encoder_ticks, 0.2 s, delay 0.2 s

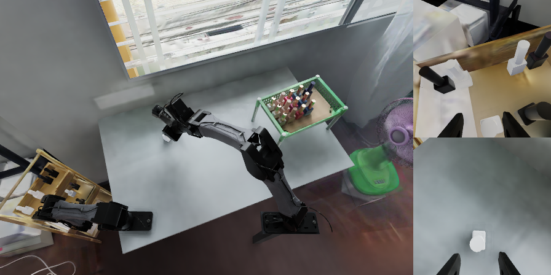R joints 51 129 107 -27 -7 -9, 353 167 101, 30 57 -76, 89 -46 1, 43. L joints 82 196 88 71 17 20, 106 738 -345, 39 71 -59, 83 -55 -11, 43. Camera -146 -3 962, 47 1 -88, 1 -100 -1
2633,3517,3265,1737,1973,1942,43,2982,4273,3049,2851,2236,2272,43

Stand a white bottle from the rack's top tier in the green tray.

2644,3583,3319,1748,1985,1952,44,2965,4224,3053,2672,2194,2215,44
